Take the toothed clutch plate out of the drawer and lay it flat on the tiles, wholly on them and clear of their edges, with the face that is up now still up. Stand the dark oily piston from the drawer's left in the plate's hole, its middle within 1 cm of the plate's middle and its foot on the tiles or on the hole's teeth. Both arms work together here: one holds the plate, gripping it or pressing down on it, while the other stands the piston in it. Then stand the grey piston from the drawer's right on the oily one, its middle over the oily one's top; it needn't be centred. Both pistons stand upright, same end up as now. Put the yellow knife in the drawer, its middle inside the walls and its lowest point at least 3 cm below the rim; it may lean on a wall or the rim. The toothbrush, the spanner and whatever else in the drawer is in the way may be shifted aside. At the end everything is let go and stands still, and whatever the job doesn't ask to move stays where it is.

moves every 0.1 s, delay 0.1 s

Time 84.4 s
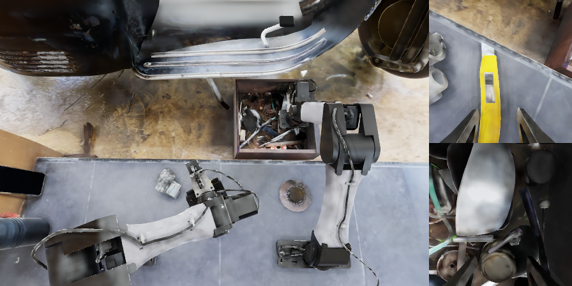C572 R574733346514595528599486501057 L492690278481584551590494544046

R498501499 L490515498498501506500
R498501499499499501494 L489515497498500506494
R498501499499499501494 L488515497498500506494
R498501499499499501488 L489513497498500505488
R498501498499500501488 L491512497498500504488
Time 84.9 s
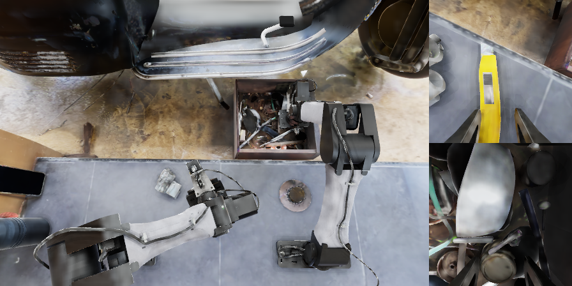C572 R574733346514595528599485501047 L491691278479583552590496543036

R498501498499500501488 L494511497497500503488
R498501498499500501488 L497510496497500502488
R498500498499500501494 L498510496497499501488
R498501498499500500494 L498510496496499501488
R499501498499500500494 L498510496496499501494
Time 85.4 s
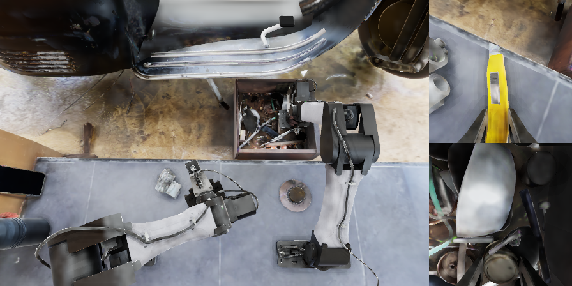C572 R574733346514595528599486501041 L490691279477581554591497542019

R499500498499500500504 L498512493495499500490
R499500498 L498512492494499500494
R499500498 L498513492494499500491
L498514490493499500492
L498514491493499500495
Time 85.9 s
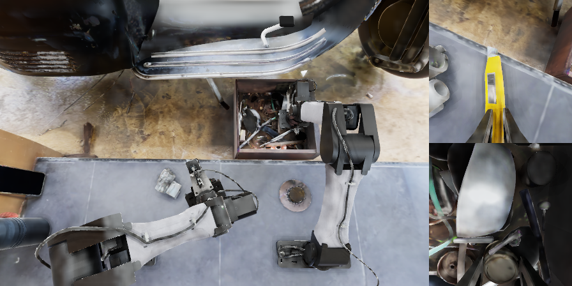C572 R574733346514595528599486501041 L490690280477580555591497542007

L498514490492499500495
L498511490493499500500
L498511490493499500500
L498510490493499500500
L498510491493499500500
R500488500 L498495491493499500500
R500475500 L498479491493499500500
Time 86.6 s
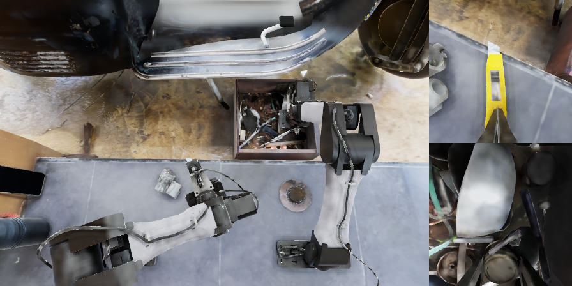C572 R574733346514595528599486501041 L490691280477580555591497542000

R500462499 L498461491493500500500
R499449498 L499444493495501500500
R499437498504500500500 L502446499497506499500
R498433494505500500500 L501458502498510501500
R498439488503500500500 L499473503497513503500
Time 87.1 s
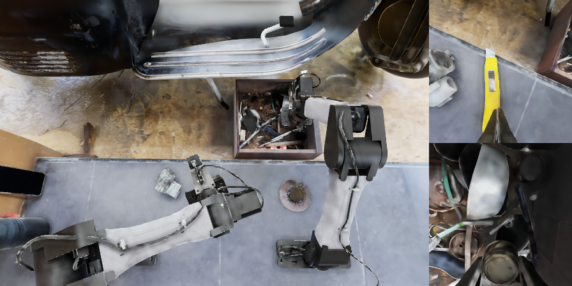C572 R574720345513595527599486501041 L492678279481583553592497539000

R498445482 L503480505497515503500
R497449479 L509482507498517500500
R497449476 L513483509499518498500
R496447477 L517485510500519496500
R495446477 L517487510500519495500
